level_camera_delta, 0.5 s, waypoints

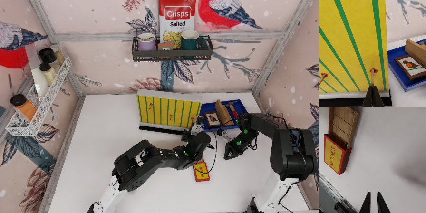R 314 832 389, -39 89 -23, 74 46 50, 11. L 155 750 520, 9 21 97, 97 19 -13, 4. Camera 888, -1 76 65, 100 1 0

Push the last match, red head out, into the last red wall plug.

R500500500500500500499 L502505499498502502496
